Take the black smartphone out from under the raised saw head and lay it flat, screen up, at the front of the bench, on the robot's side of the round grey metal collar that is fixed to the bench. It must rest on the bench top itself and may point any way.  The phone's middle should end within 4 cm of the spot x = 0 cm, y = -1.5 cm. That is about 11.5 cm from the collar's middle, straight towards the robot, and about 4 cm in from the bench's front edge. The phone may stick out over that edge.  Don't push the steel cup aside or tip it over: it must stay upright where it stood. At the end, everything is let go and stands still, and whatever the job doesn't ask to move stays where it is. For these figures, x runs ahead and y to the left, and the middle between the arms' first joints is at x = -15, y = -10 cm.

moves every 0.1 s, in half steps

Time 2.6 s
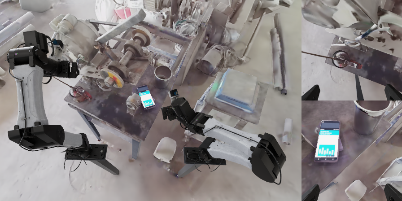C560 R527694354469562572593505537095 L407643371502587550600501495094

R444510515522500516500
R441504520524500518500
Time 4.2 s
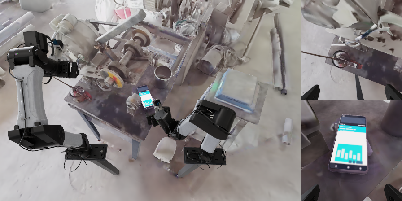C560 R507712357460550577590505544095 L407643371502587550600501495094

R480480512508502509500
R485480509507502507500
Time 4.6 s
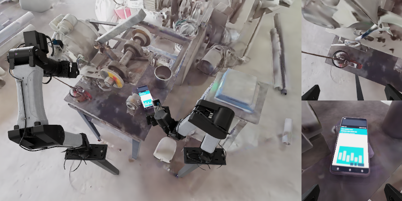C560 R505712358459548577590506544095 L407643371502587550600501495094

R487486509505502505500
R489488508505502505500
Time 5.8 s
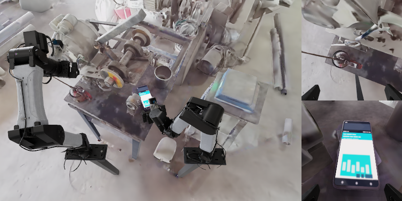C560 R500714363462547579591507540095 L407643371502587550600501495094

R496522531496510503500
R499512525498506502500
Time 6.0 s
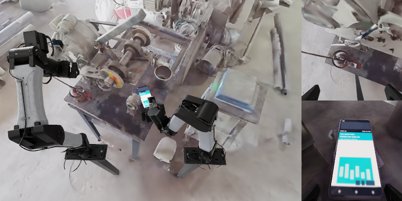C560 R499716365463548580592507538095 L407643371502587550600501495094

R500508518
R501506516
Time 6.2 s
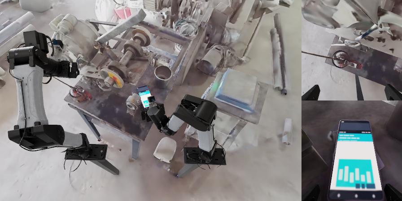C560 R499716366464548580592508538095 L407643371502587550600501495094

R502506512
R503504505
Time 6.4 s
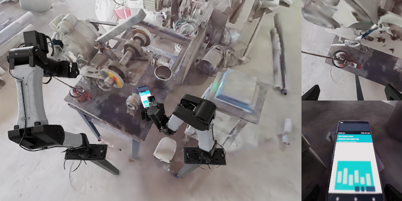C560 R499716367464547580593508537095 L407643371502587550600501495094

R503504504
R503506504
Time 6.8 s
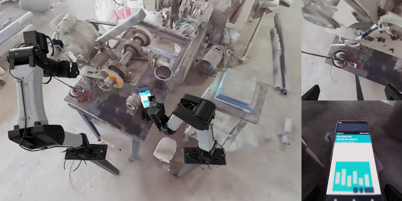C560 R499717368465547581593508536085 L407643371502587550600501495094

R500504500498498502460
R498502498498498502460
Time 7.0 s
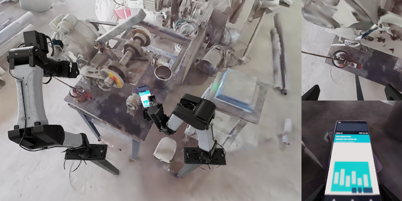C560 R499717368465547581593508536076 L407643371502587550600501495094

R498502498498498500460
R500502498498498500460
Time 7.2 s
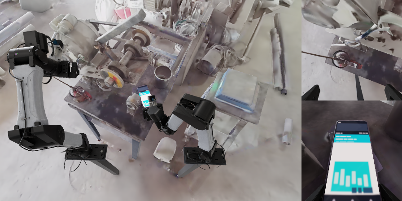C560 R499717368465547581593508536076 L407643371502587550600501495094

R501492496
R503484495
R508482490
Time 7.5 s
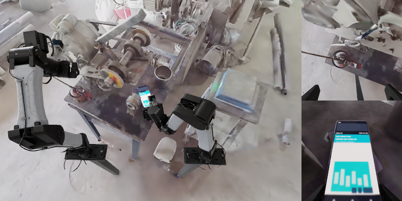C560 R499717368464548580593508536076 L407643371502587550600501495094

R511480486
R513480481
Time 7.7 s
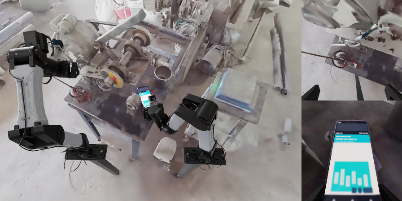C560 R500716367464549579592508537076 L407643371502587550600501495094

R515478483
R515476485
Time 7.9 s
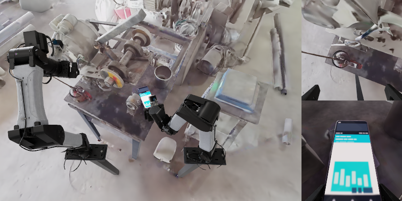C560 R501716366464550579592508537076 L407643371502587550600501495094

R513474485
R508474490505504503490
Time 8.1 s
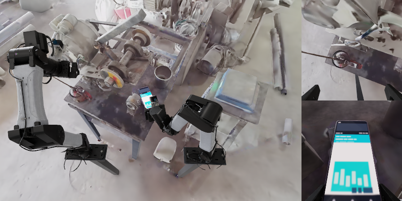C560 R502716365464551578592507538076 L407643371502587550600501495094

R503476493505504505490
R502476498505504505490
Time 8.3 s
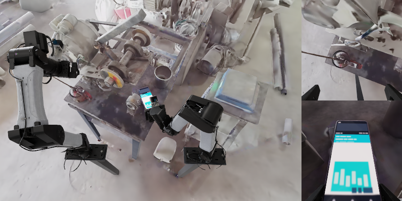C560 R502716365464551578592508538076 L407643371502587550600501495094

R502476498507504505490
R502476498507504505490
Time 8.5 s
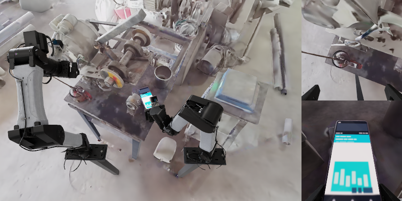C560 R502716364464551578592508538076 L407643371502587550600501495094

R502476498507504505490
R502476502507504505490
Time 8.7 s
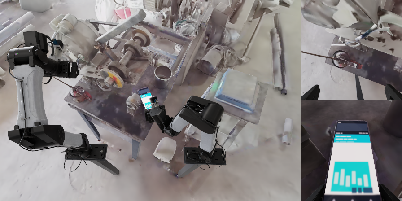C560 R502715363463550578592508538076 L407643371502587550600501495094

R504478507505504505490
R504486507505504503490
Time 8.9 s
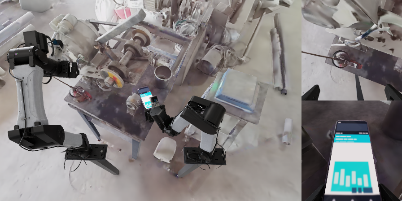C560 R502713364463549579592509538076 L407643371502587550600501495094

R503492505
R503498504
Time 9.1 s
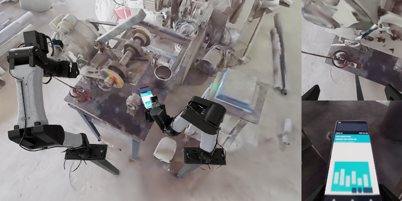C560 R503713364464548580593508537076 L407643371502587550600501495094

hold
hold
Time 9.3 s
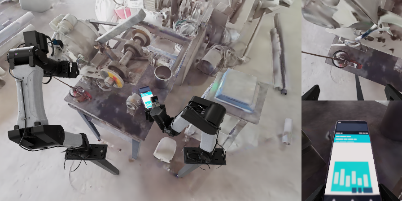C560 R503713364464548580593508537076 L407643371502587550600501495094

hold
hold
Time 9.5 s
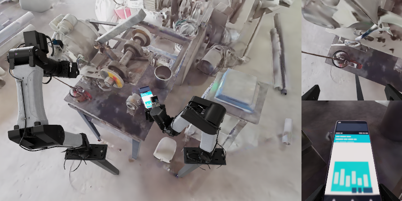C560 R503713364464548580593508537076 L407643371502587550600501495094

hold
hold
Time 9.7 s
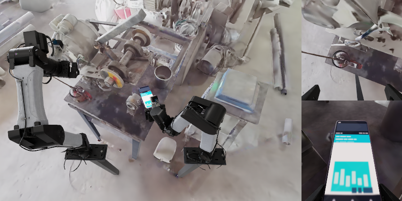C560 R502713364464547580593509537076 L407643371502587550600501495094

hold
hold
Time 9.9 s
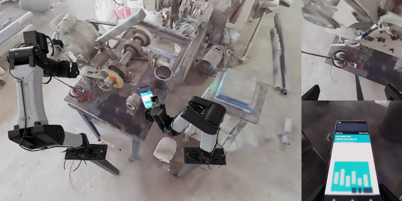C560 R502713364464547580593509537076 L407643371502587550600501495094

hold
R512504477498508498490
R522506457498516498490
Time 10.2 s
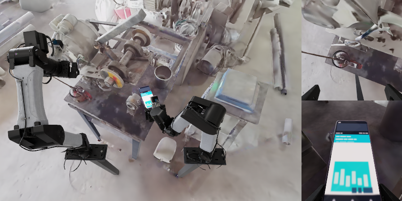C560 R503713363465547581593509535076 L407643371502587550600501495094

R533508432496520499490
R540506423496522499490
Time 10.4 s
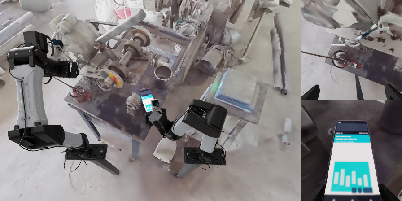C560 R504713356466548581594510534076 L407643371502587550600501495094

R543506438498524498490
R543512438499520496490
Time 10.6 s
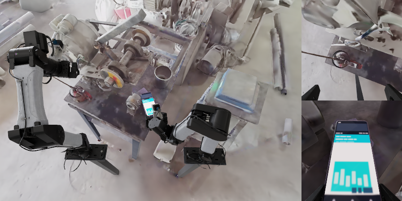C560 R505713351467548582594511531076 L407643371502587550600501495094

R544516432499514494490
R543518430500508492490
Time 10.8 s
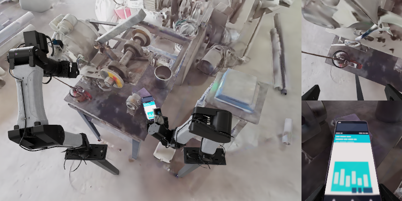C560 R506714344467548581594512531076 L407643371502587550600501495094

R535516428502498491490
R531516429504492491490
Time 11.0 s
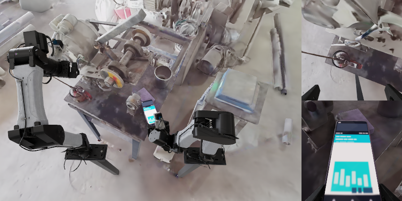C560 R507714339465548581594512533076 L407643371502587550600501495094

R528516433506490489490
R518514435508482488490
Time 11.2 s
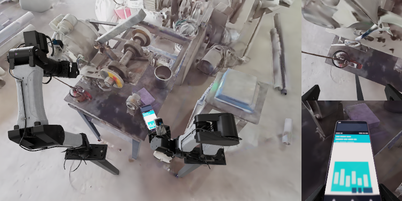C560 R507716331459548578591511541076 L407643371502587550600501495094

R512512436510474488490
R505512442512466487490
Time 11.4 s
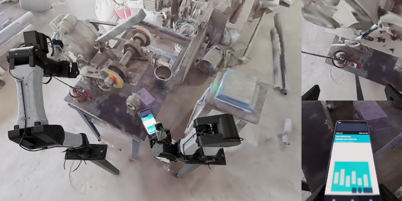C560 R507717325453548574587509549076 L407643371502587550600501495094

R494508450513462491490
R479502465513460491490
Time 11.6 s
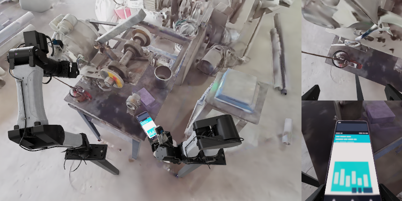C560 R507717322447547571582507556076 L407643371502587550600501495094

R469506467512454489490
R457506478512448489490
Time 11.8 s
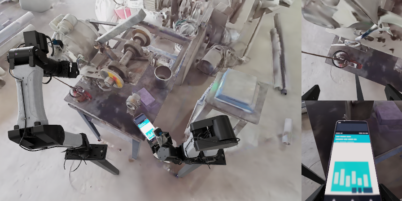C560 R505717320443546568578506562076 L407643371502587550600501495094

R450508485510444490490
R442506507511444492490
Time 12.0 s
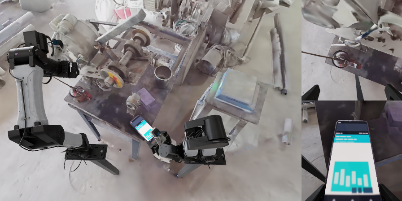C560 R503719321436547561569501572076 L407643371502587550600501495094

R435500513509442496490
R440496506508448498490
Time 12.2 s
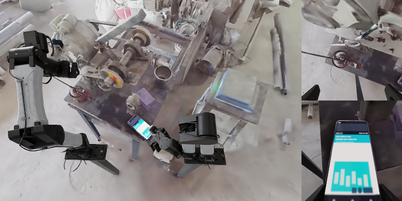C560 R501721324433549556563499577076 L407643371502587550600501495094

R441494500507454503490
R442494495507460505490
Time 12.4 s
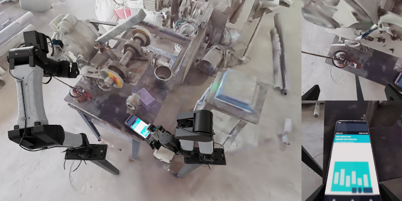C560 R497720326428548550557498582076 L407643371502587550600501495094

R451500500505466503490
R464502501504472501490
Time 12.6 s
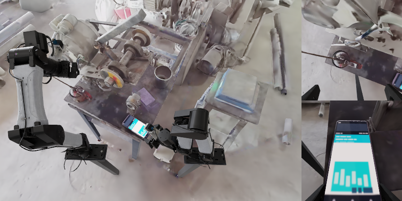C560 R495721327426547547552497585076 L407643371502587550600501495094

R467500500502476502490
R472500493502480502490
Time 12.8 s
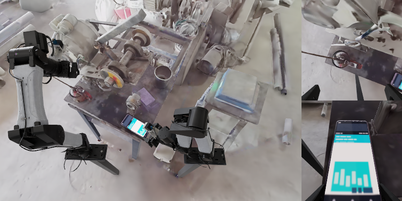C560 R494721328424547545550497587076 L407643371502587550600501495094

R476504494500484500490
R479510496500486500490
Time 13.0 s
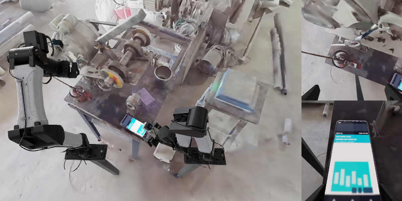C560 R493721328423547544548497588076 L407643371502587550600501495094

R480514500500486500490
R482514500500488500490
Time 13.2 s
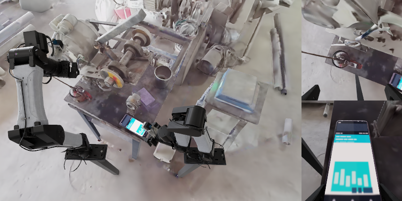C560 R492721329423546543547497588076 L407643371502587550600501495094

R485510495500488500490
R488510492500490498490
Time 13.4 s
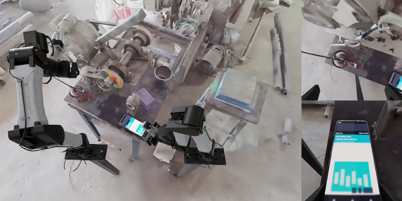C560 R491721329422546543547497588076 L407643371502587550600501495094

R490510492500490498490
R492510491500490498490
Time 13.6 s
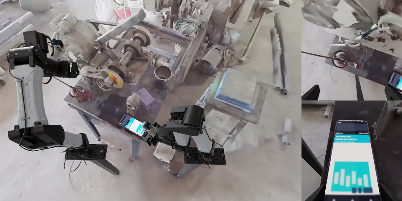C560 R491721329422545543547497588076 L407643371502587550600501495094

R492510491500492498490
R492512491499492496490
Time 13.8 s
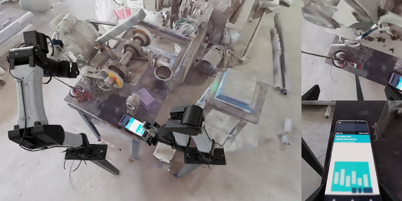C560 R491721329421545542546497589076 L407643371502587550600501495094

R494510491499492496490
R496512493497494496490
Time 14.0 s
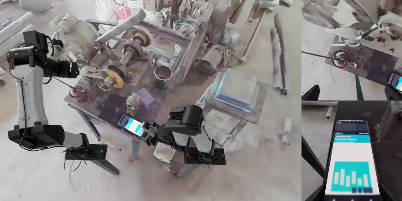C560 R490721329420544541544497590076 L407643371502587550600501495094

R501512494497496495490
R503512495
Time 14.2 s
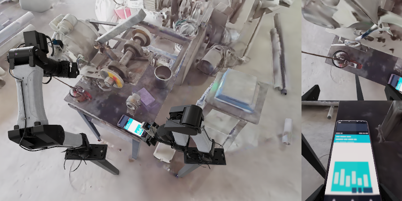C560 R490721329420544540543497590076 L407643371502587550600501495094

R505512495
R505512497
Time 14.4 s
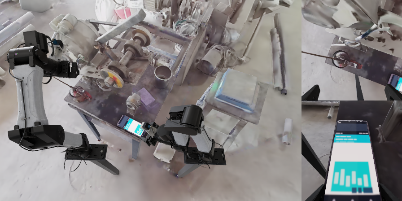C560 R490721329420544540543497590076 L407643371502587550600501495094

R505512497
R505512497
R505510497
R505510497
R505510497
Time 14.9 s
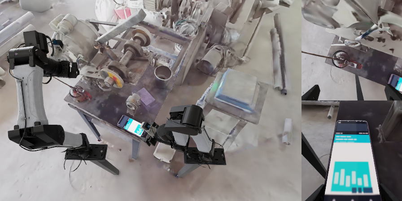C560 R490721329420545540543497590076 L407643371502587550600501495094

R505510497
R508510498
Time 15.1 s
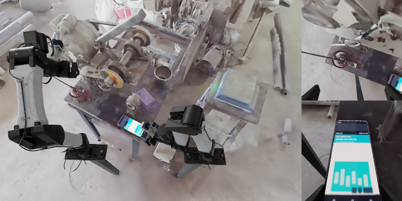C560 R490721329420545540543497590076 L407643371502587550600501495094

R506510499
R506510499499500496520
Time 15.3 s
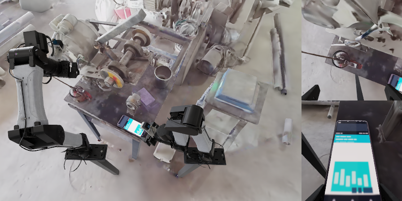C560 R490721329420545540543497590076 L407643371502587550600501495094

R505510497499500496520
R505510497499500496518
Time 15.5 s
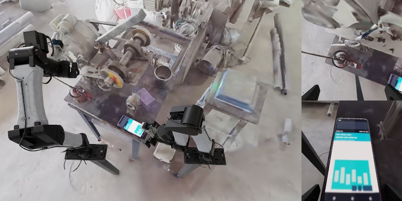C560 R490722329421547539543496590094 L407643371502587550600501495094

hold
hold
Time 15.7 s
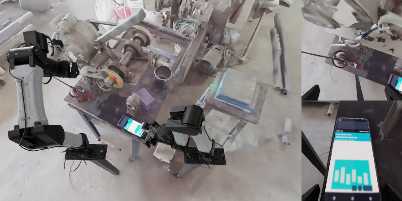C560 R490722329421547539543496590094 L407643371502587550600501495094

hold
R514488497
R525474491
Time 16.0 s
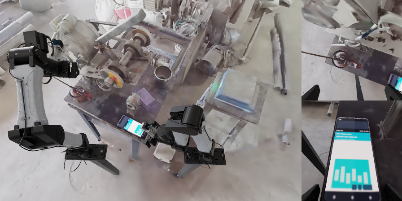C560 R491723328421548539543496590094 L407643371502587550600501495094

R542452484
R545426479499502506500
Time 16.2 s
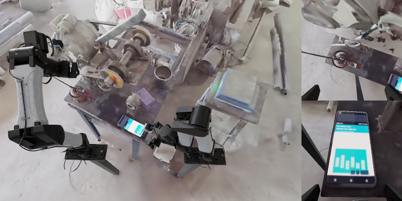C560 R496721326423550539542496591094 L407643371502587550600501495094

R540408478502502510500
R542414477502502508500
